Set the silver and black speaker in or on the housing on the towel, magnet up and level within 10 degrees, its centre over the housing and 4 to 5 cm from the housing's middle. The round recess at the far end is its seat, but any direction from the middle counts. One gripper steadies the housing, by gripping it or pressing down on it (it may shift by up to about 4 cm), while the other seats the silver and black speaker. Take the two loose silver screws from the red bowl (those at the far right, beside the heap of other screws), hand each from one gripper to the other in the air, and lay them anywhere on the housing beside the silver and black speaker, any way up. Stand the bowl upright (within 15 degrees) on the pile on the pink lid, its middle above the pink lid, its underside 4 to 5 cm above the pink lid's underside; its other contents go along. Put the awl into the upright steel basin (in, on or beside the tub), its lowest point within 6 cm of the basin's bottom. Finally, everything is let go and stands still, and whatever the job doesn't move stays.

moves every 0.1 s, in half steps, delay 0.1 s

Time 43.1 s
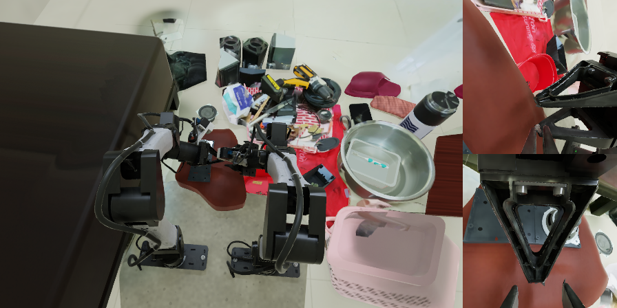C561 R498684348424557532512464592036 L495683348586551508550421465005

R588492507485500485500 L431498504505480565500
R620486534478496472500 L415502507503474585500
R649498561473490458500 L411508505498468590500
R662518560468486449500 L413516505497466588500
R646550549466486449500 L424520502496470574500
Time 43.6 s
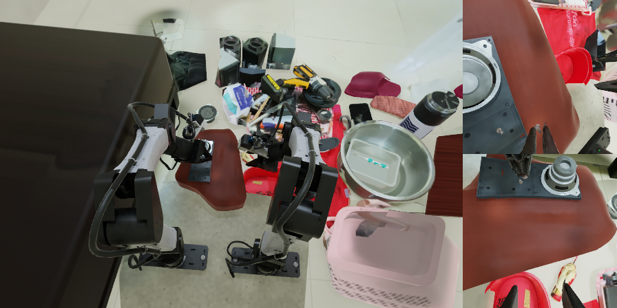C561 R517683350432571517514489598036 L484682348560579515578446470005

R629572537464486451500 L432520502497472562500
R593592518465488459500 L444522503500476546500
R571602512469492465500 L455524504503480534500
R550586504476494474500 L468528503502484522500
R538564507484496481500 L477536492499488516500
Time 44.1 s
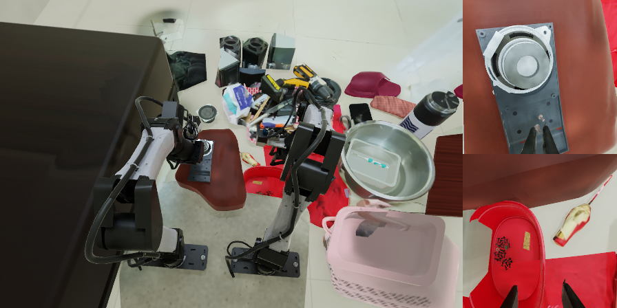C561 R536699355451587494508512599036 L476687350533593519593471479005

R523534510491498487500 L481530486497490512500
R517516511497500492500 L485522485495492510500
R511506513 L487516487495492508500
R509504513 L487514487497492508500
R507504513 L487514487497492508500
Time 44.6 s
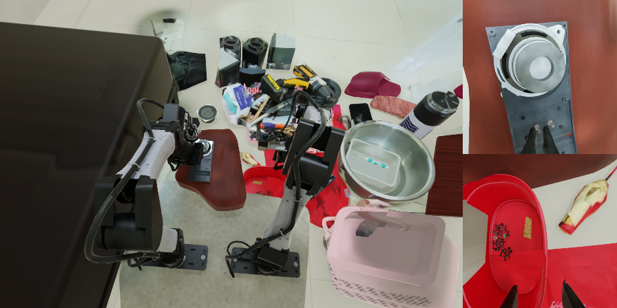C561 R539704354457589488508517598036 L475689350530593520594474480005

R507504513 L487514487495492508500
R505506508 L491506491498494506500
R502504504 L494502496
L496500496
hold
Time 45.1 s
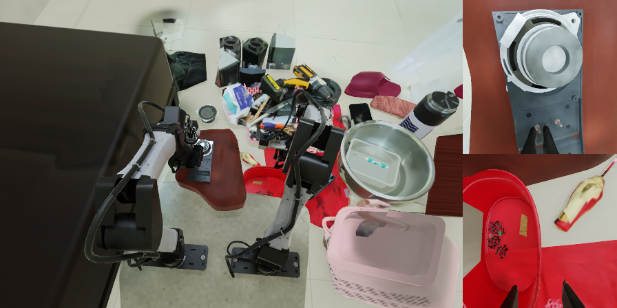C561 R540705356458590489508517598036 L474691348526595518596476484005

L500496502
hold
hold
hold
R494516498 L500498500500500498514
R488530495500504500500 L500498500500500498509
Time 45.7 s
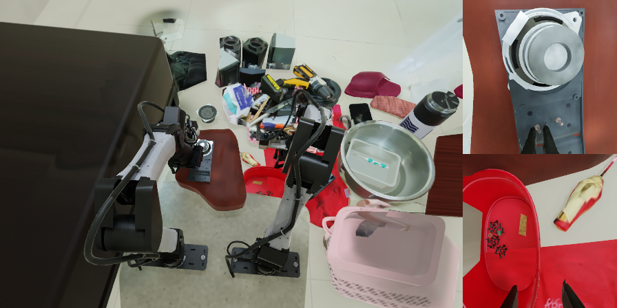C561 R541705356458590489508516598036 L473691348526595519596477484008

R479546486 L499470508508500499500
R466558471492504503500 L501442516514502499500
R466552471490504505500 L491432513512504503500
R468542471490502505500 L481430514511506507500
R476526476492502505500 L454428500506514519500
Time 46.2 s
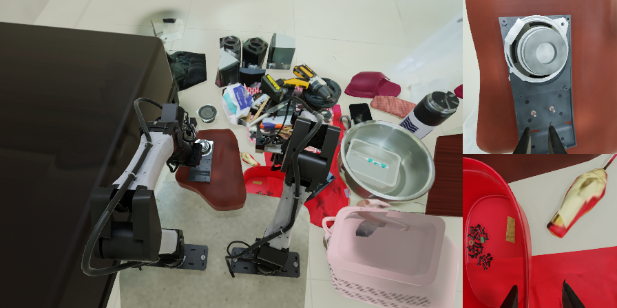C561 R539713357460591492510513599036 L473685347526594521596477483014

R482514478494502505500 L431418490506520529500
R486508479494502505500 L422418493507524533500
R486506481496502506500 L426426498509528533500
R486506481496500506500 L440444501508524529500
R486506481496500506500 L453454504506520523500
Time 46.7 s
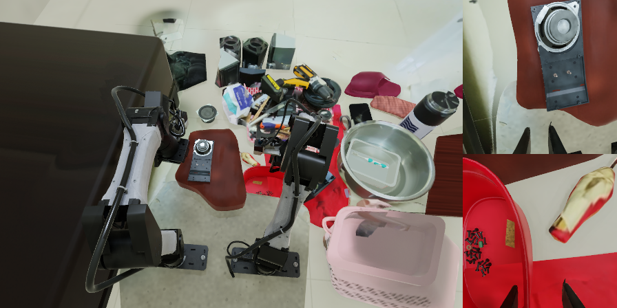C561 R537715356460591491511514598036 L462672343514598517596491474014

R489502487 L469468507507514515500
R491500493 L479478510505508508500
R494498498 L485484509505506506500
R496496500 L489484509504504504500
L489484507504502504500
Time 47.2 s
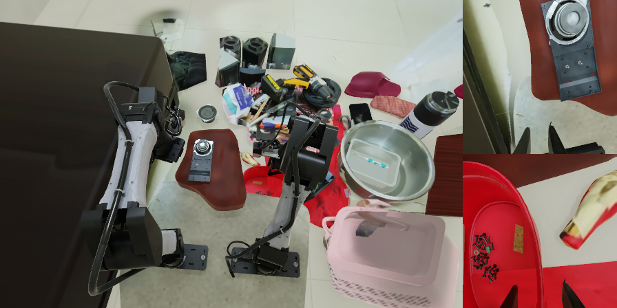C561 R536716354458590489511517598036 L459669342509598517595497468014

L491484509
L491490507
L496496504
R502496502
R502496502
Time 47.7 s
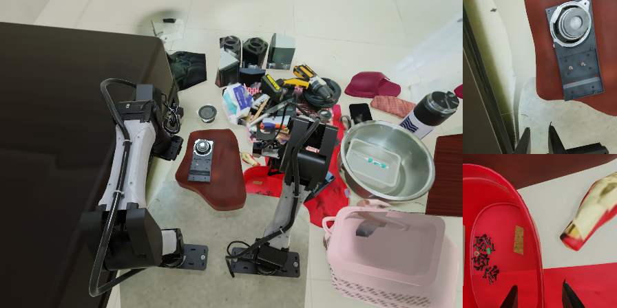C561 R536716354457590489511517598036 L458667343507598519594499467014

hold
hold
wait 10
R502500500500500498494
R500500500500500498494
R500500500498500500488
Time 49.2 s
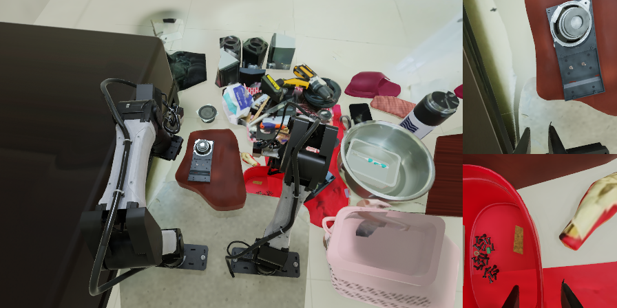C561 R536716354457590490511516598032 L458667344507598519594499467014

R500502500498500500488
R502502502500500498488
R502502502500500498489
R500502500498500500491
R500502500498500500493
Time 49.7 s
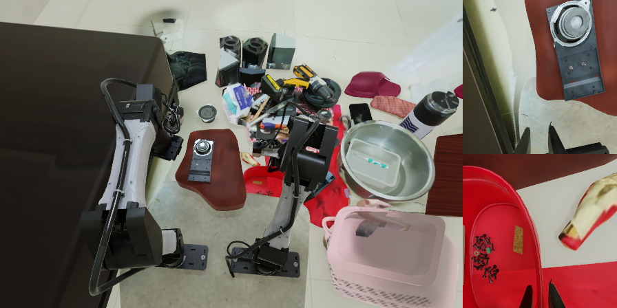C561 R536716354457590490511516598010 L458667344507598519594499467014

R502502502500500500495
R502502502
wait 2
R502502502500500500504
R509474517506502497500
R513446531512502495500
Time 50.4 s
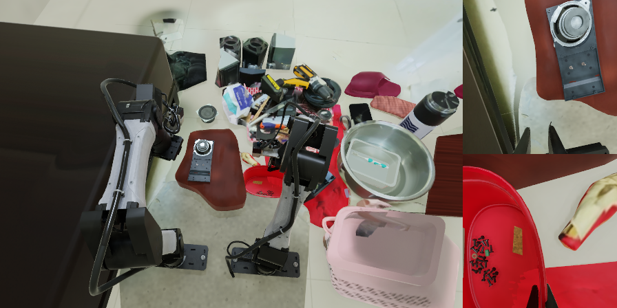C561 R536715355458590490510515598003 L458667344507598519594499467014

R515416531510506497500
R516394525508510499500
R524402528504524500500
R528418528502538502500
R540450529496562504500
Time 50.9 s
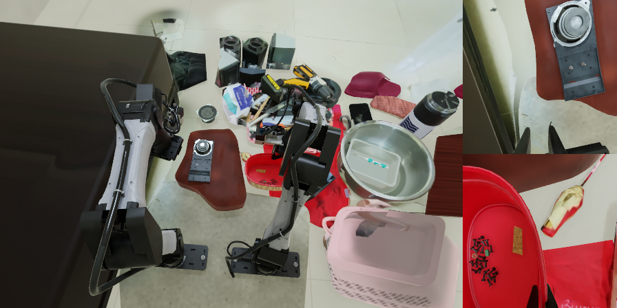C561 R539701361460591495515512598003 L458667344507598519594499467014

R545470532493582507500
R549476538495596508500
R551474542499604508500
R543474532499610510500
R535480517495612514500
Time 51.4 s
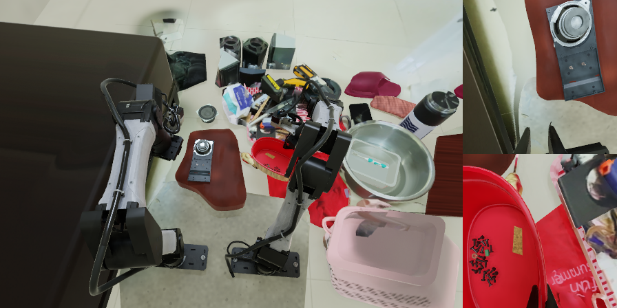C561 R550698370465592517561509579003 L458667344507598519594499467014

R528488506493612517500
R526494502493614517500
R524496496491614515500
R525496494491616515500
R520498496493616513500
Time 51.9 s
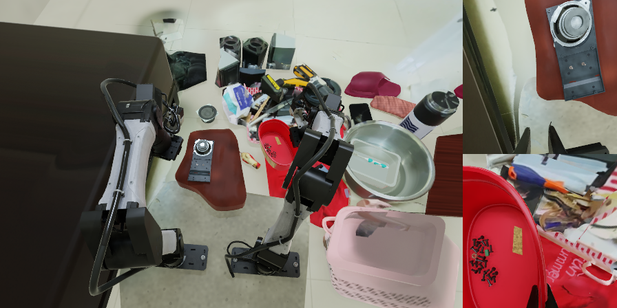C561 R557696375481590539596510525003 L458667344507598519594499467014

R514500497493616511500
R506502499493616509500
R506502501495618508500
R506500502498618506500
R508498505500620504500
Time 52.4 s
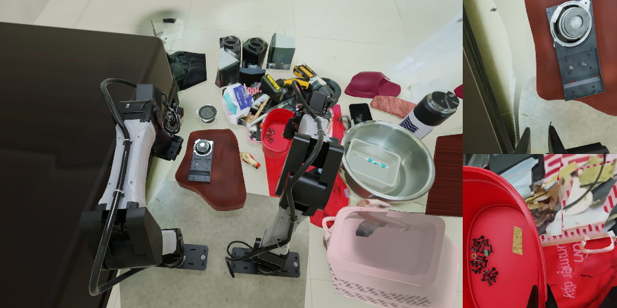C561 R557696379505591541591513460003 L458667344507598519594499467014

R507496513502620500500
R510494523502622498500
R509500535504622496500
R507504539504622494500
R506506543507614493500
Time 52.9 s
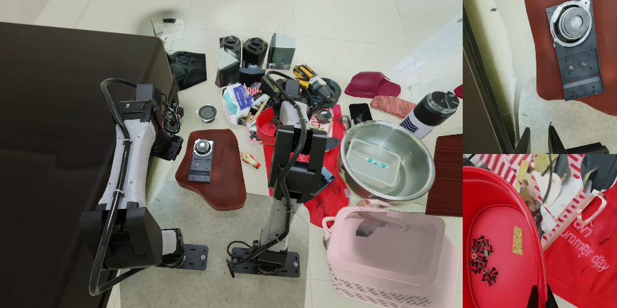C561 R553696383527593525545510412003 L458667344507598519594499467014

R506504547511608489500
R511512541511590489500
R513520535511572489500
R514534519509550489500
R515542507507530489500
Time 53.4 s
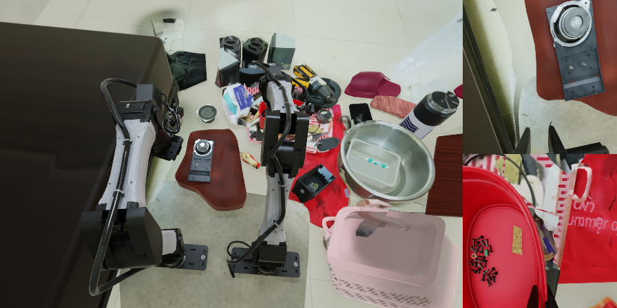C561 R551699392538592507494510401003 L458667344507598519594499467014

R514540497503518490500
R513540493499510492500
R511538483493506491500
R512534481491506491500
R512528481491504491500
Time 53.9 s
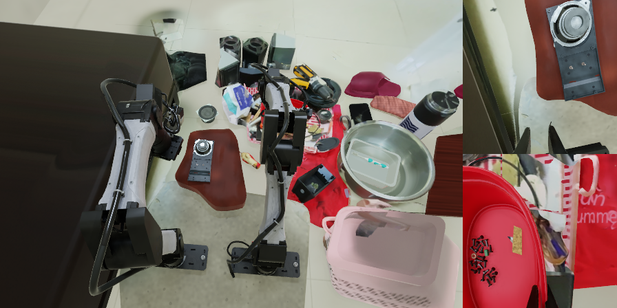C561 R552702394539592508485515402003 L458667344507598519594499467014

R511524483493504491500
R511524483493504493500
R509524483491504493500
R509520487493502493500
R507514491494502496500
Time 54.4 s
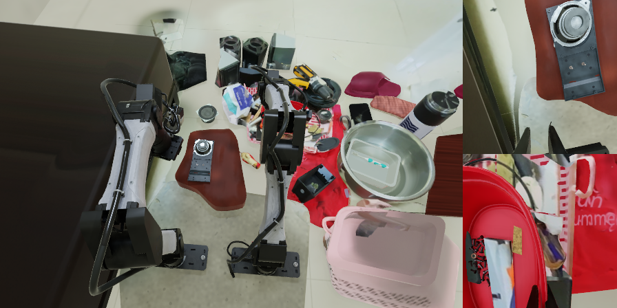C561 R552704393541591506484514402003 L458667344507598519594499467014

R503506492
R502504494
R500504496
R500504496
R500504496
R500504498
R500504498
R500504498
R500504498
hold
R500504498
R500504498
R500504498
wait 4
R500504498500500500540
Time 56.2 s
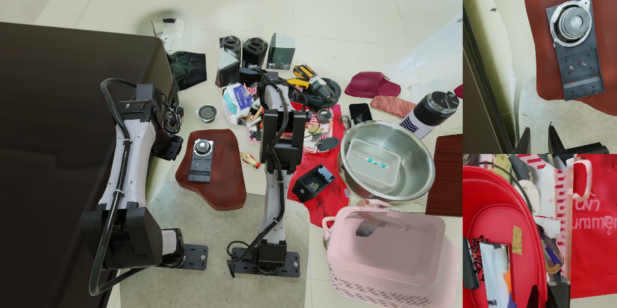C561 R553705392543590505484513402003 L458667343507598519594499467014

R500504498500500500540
R500498500500500500528
R501482510506500501508
R501480512506500501500
R499480512506500501500
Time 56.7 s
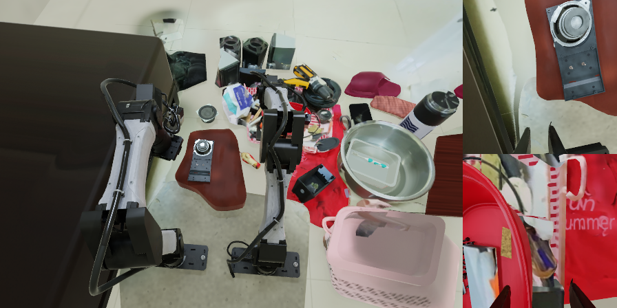C561 R553708390543590502484509402049 L458667343507598519594499467014

R499480512506500501500
R501480514508500501500
R488446521514498499500
R476414526518496500500
R468398523516496499500
R461394515514496499500
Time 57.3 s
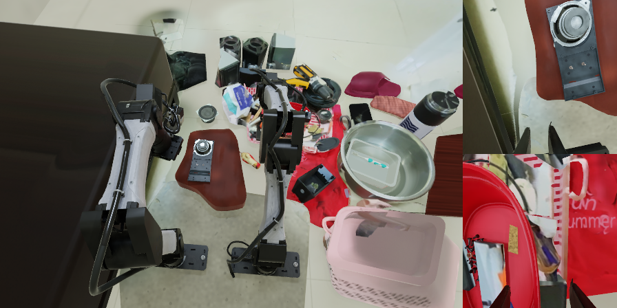C561 R552703392543590504484512402049 L458667343507598519594499467014

R466426503510482503500
R473458492504468504500
R476490474491438507500
R471514463483412513500
R465518459481386514500
